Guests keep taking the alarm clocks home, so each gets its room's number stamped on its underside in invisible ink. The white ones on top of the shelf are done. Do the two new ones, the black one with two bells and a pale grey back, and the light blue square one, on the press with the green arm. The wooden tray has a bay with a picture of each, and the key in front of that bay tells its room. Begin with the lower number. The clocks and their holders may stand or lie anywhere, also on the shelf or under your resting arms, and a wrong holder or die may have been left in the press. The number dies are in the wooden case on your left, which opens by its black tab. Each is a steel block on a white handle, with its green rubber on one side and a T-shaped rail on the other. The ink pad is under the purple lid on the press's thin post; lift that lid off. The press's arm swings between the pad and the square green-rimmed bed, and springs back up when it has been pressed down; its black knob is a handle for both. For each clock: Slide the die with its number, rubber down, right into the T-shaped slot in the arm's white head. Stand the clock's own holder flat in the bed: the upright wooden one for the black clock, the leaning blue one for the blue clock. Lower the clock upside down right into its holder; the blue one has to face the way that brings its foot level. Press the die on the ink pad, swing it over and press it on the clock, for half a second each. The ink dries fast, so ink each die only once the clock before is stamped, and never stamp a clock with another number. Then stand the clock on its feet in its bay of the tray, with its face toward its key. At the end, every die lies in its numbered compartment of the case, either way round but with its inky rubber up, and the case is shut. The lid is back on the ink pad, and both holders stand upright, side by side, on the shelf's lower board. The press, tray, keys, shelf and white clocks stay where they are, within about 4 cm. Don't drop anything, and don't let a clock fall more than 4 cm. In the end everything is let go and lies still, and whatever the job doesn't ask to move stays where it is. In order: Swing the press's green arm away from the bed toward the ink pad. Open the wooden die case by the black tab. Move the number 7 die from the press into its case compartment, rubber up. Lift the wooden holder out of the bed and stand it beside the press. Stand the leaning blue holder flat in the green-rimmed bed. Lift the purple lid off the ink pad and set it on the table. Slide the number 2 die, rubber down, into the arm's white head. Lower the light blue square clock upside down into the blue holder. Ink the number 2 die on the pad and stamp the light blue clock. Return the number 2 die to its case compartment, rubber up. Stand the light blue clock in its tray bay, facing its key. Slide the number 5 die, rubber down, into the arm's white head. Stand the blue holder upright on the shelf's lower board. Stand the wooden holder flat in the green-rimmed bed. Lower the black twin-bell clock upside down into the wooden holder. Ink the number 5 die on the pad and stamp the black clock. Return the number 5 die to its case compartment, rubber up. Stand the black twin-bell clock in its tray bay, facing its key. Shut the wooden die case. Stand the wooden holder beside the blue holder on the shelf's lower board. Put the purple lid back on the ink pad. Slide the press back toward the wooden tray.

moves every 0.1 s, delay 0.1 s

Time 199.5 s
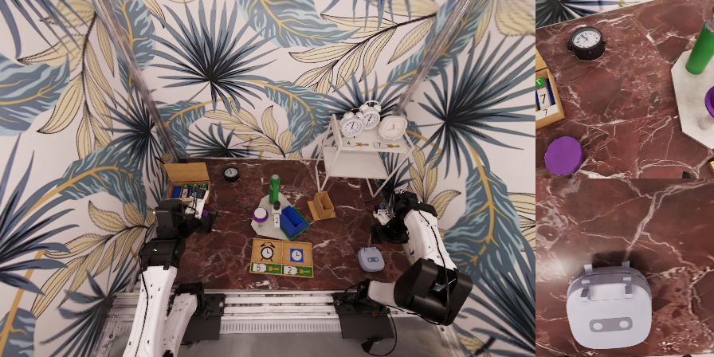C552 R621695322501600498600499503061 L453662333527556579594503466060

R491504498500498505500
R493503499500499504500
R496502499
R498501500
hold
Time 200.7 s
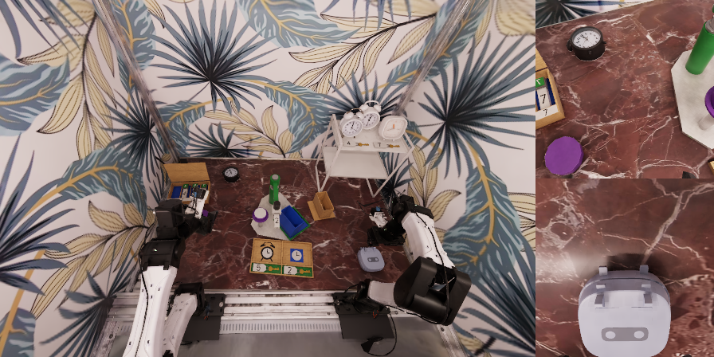C552 R618702321496600496600504505061 L453662333527556579594503466060

R500517505503497498500
R502514507503497498500
R502514507503497498500
R501513505502497499500
R500512504
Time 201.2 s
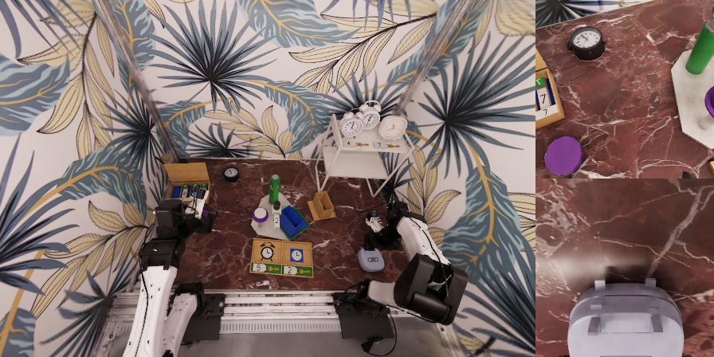C552 R618710320497600497600504507061 L453662333527556579594503466060

R500510504
R500509504
R500509504
R500509504
R500509503
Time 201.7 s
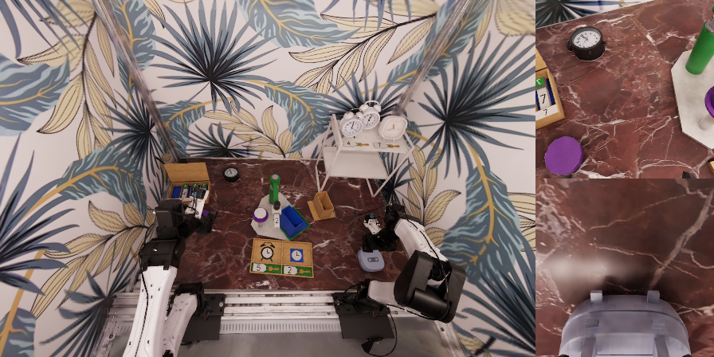C552 R618713321497600498600503508061 L453662333527556579594503466060

R499506503
R499503503
R499501502
R499501502
hold
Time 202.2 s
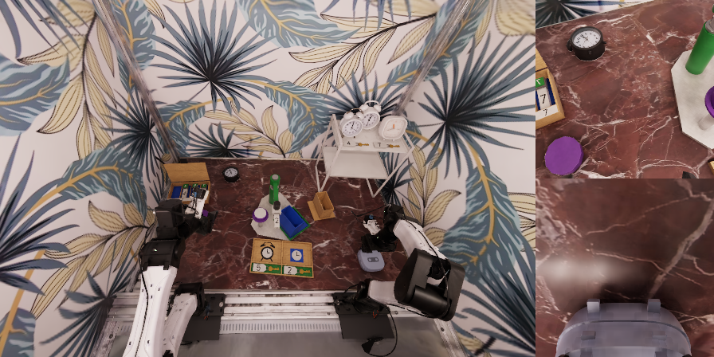C552 R618714321497600498600503508061 L453662333527556579594503466060

hold
R499500501500499500472
R499500500500500500472
R500500500500500500484
R500500500500500500488
R500500500500500500488
